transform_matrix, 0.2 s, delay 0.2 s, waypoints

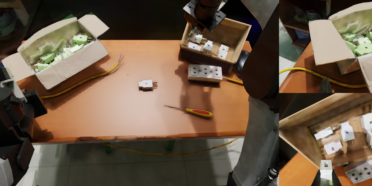R 479 -201 114, 23 -7 -97, -72 -68 -12, 16. L 292 304 77, 82 33 -46, 37 -93 0, 0. Camera 28 3 564, 46 -3 -89, -4 -100 1
right matrix: 0.654 -0.721 0.229 0.479 -0.728 -0.682 -0.067 -0.201 0.205 -0.123 -0.971 0.114; gripper: 0.016
left matrix: 0.433 0.367 0.823 0.292 0.167 -0.930 0.327 0.304 0.886 -0.004 -0.464 0.077; gripper: 0.000

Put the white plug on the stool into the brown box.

right matrix: 0.868 -0.331 0.371 0.489 -0.344 -0.938 -0.030 -0.287 0.359 -0.102 -0.928 0.100; gripper: 0.000
left matrix: 0.432 0.362 0.826 0.293 0.166 -0.932 0.322 0.304 0.886 -0.002 -0.463 0.078
